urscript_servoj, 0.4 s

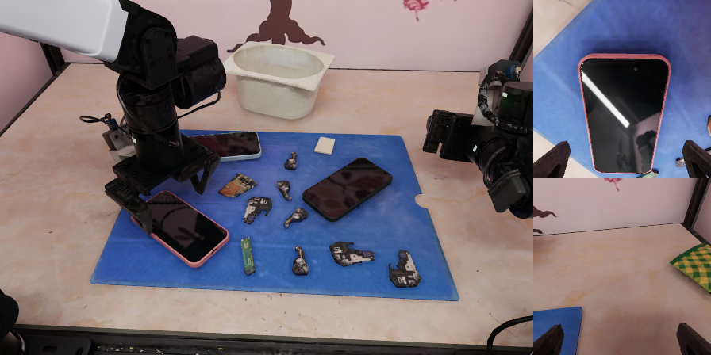R joints 2 92 16 58 7 6, 377 -308 86, 95 -8 -30, -10 -99 -6, 93. L joints -36 91 58 -57 1 -90, 210 146 54, -1 0 -100, 80 -60 -1, 93. Camera -154 -1 445, 74 3 -68, 4 -100 0
servoj([0.0435, 1.5983, 0.2826, 1.0056, 0.1192, 0.0963]) # right
rq_move(0) # right
servoj([-0.6319, 1.5920, 1.0156, -0.9961, 0.0112, -1.5731]) # left
rq_move(0) # left

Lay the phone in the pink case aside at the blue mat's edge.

servoj([-0.6530, 1.6040, 0.9833, -0.9473, 0.0108, -1.5876]) # left
